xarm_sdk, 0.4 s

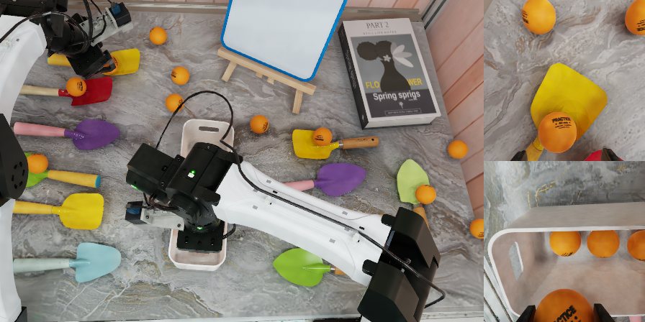R 175 -7 126, -1 -2 -100, 99 -10 -1, 39. L 557 194 81, 34 -36 -87, -85 -51 -12, 54. Camera -4 0 856, 38 -10 -92, -4 -100 9
right.set_servo_cartesian([175.5, -6.6, 126.1, -179.6, 1.2, 84.0])
right.set_gripper_position(353)
left.set_servo_cartesian([556.7, 194.0, 80.8, -171.8, -28.6, -63.2])
left.set_gripper_position(492)

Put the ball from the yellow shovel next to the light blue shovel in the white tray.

right.set_servo_cartesian([184.1, -2.9, 98.5, -179.9, 0.6, 84.1])
right.set_gripper_position(317)
left.set_servo_cartesian([566.3, 197.5, 53.9, -171.6, -28.7, -63.4])
left.set_gripper_position(498)
